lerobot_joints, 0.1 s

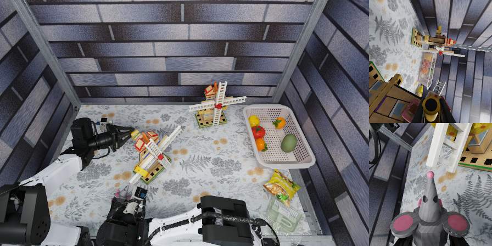R joints 90 113 71 2 53 87, 136 175 117, 80 46 -40, 2 -68 -73, 41. L joints -2 83 48 12 51 -75, 383 157 208, 54 -80 -25, 19 -17 97, 18. Camera -120 -59 874, 64 0 -77, 0 -100 0
{"right_j1.pos": 89.9, "right_j2.pos": 113.3, "right_j3.pos": 71.3, "right_j4.pos": 1.5, "right_j5.pos": 53.0, "right_j6.pos": 86.9, "right_grip.pos": 44, "left_j1.pos": -2.3, "left_j2.pos": 83.2, "left_j3.pos": 48.0, "left_j4.pos": 12.4, "left_j5.pos": 51.2, "left_j6.pos": -75.5, "left_grip.pos": 19}

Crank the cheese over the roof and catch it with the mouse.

{"right_j1.pos": 89.9, "right_j2.pos": 112.9, "right_j3.pos": 70.1, "right_j4.pos": 1.6, "right_j5.pos": 52.1, "right_j6.pos": 86.9, "right_grip.pos": 0, "left_j1.pos": -2.3, "left_j2.pos": 83.2, "left_j3.pos": 48.0, "left_j4.pos": 12.4, "left_j5.pos": 51.2, "left_j6.pos": -75.5, "left_grip.pos": 0}
